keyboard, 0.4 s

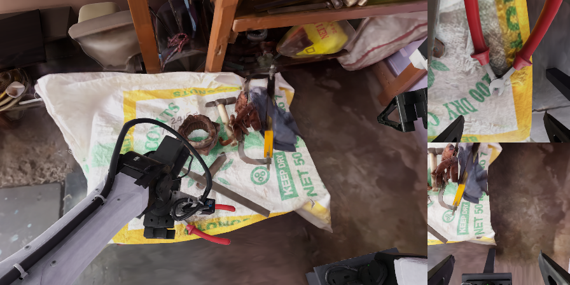R 367 373 276, -9 89 44, 98 0 18, 92. L -111 602 149, 1 100 0, -4 0 -100, 92. Camera 679, 0 87 50, 100 0 0

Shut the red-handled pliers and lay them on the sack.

L> d8 f8 w1 k1 e4
